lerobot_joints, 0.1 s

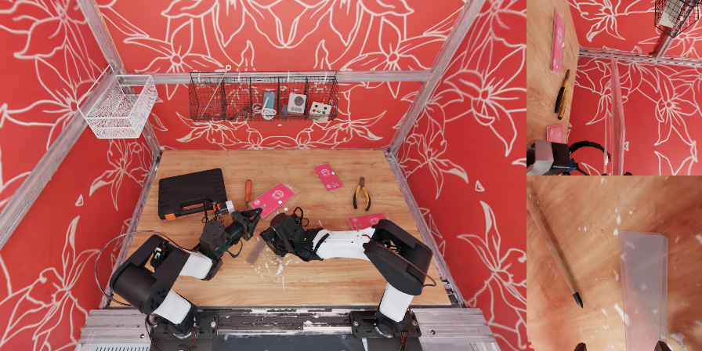R joints 54 104 52 5 1 91, 264 51 38, 43 54 -72, -45 -57 -69, 40. L joints -29 88 16 71 17 -95, 302 77 158, 69 -72 -1, 7 6 100, 9. Camera -133 58 875, 64 0 -77, 0 -100 -1
{"right_j1.pos": 53.8, "right_j2.pos": 103.9, "right_j3.pos": 52.0, "right_j4.pos": 5.1, "right_j5.pos": 0.9, "right_j6.pos": 91.4, "right_grip.pos": 43, "left_j1.pos": -29.1, "left_j2.pos": 88.5, "left_j3.pos": 16.1, "left_j4.pos": 71.1, "left_j5.pos": 17.3, "left_j6.pos": -94.5, "left_grip.pos": 9}

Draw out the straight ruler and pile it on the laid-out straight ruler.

{"right_j1.pos": 53.5, "right_j2.pos": 100.1, "right_j3.pos": 47.8, "right_j4.pos": 8.4, "right_j5.pos": 0.6, "right_j6.pos": 90.8, "right_grip.pos": 43, "left_j1.pos": -29.1, "left_j2.pos": 88.5, "left_j3.pos": 16.1, "left_j4.pos": 71.1, "left_j5.pos": 17.3, "left_j6.pos": -94.5, "left_grip.pos": 5}
